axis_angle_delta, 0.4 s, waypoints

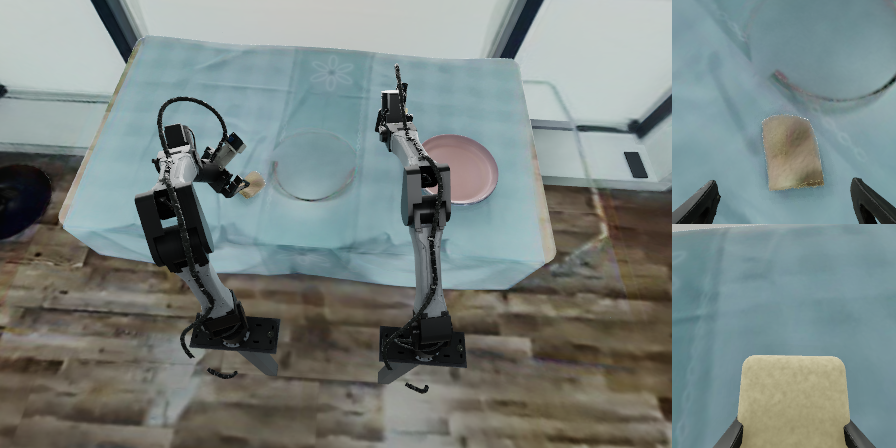R 665 -154 61, 78 -14 -61, -17 -99 0, 54. L 404 288 93, 50 -42 -76, -68 -73 -4, 92. Camera -187 -8 986, 46 1 -89, 7 -100 2

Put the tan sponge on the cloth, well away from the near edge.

right position: 0.7 1.1 -3.4; rotation: 0.11 0.06 0.99 2.3; gripper: 5.0
left position: -0.5 -0.2 -0.5; rotation: -0.51 0.85 0.12 1.5; gripper: 9.3
